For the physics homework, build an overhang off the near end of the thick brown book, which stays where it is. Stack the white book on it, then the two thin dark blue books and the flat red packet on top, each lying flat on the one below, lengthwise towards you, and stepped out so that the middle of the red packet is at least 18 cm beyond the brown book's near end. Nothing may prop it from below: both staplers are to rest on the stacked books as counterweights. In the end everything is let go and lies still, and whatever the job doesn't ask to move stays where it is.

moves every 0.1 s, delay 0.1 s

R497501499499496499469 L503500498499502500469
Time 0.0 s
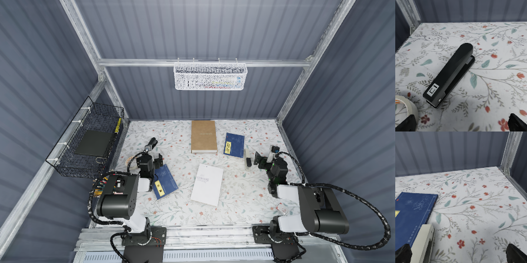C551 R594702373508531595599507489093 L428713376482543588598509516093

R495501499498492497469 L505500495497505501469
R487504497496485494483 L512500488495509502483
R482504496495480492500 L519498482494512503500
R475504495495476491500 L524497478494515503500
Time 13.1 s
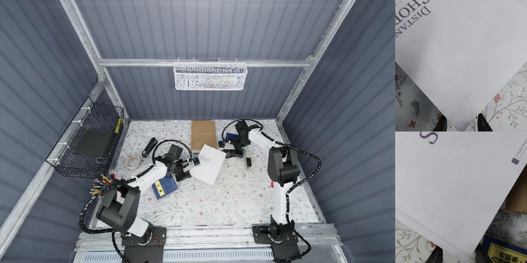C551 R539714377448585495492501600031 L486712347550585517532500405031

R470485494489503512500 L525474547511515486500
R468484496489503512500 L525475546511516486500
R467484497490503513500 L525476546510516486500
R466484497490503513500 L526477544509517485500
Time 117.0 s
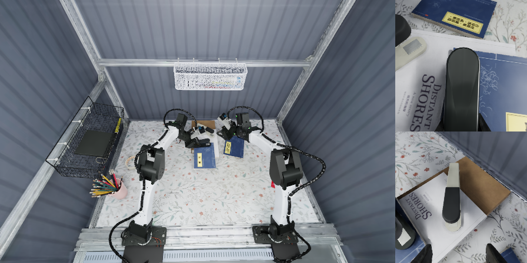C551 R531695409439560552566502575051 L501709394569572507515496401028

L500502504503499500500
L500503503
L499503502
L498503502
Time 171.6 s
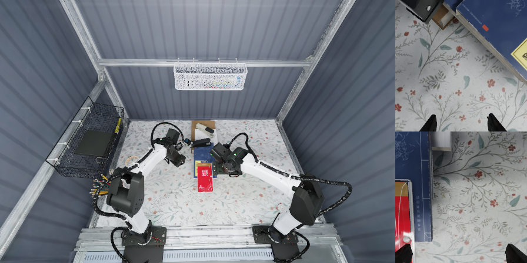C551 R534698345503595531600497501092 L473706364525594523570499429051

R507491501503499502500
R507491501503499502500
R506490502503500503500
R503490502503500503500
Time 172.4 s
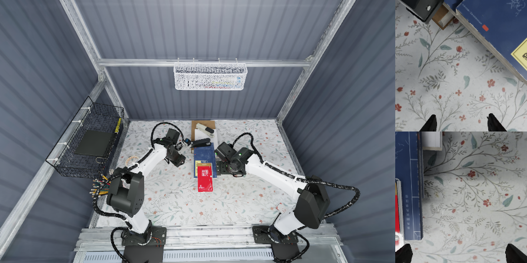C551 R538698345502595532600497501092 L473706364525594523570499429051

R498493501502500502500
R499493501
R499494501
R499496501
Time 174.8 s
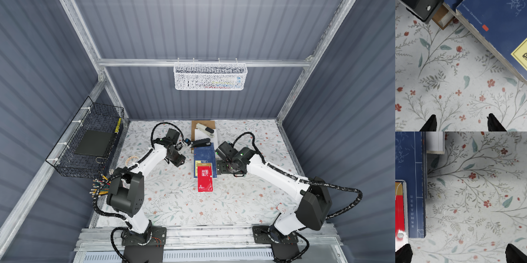C551 R537696345501594533600499502092 L473706364525594523570499429051

hold
hold
hold
hold
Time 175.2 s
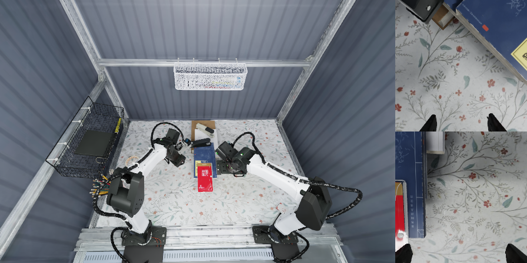C551 R537696345501594533600499502092 L473706364525594523570499429051

done
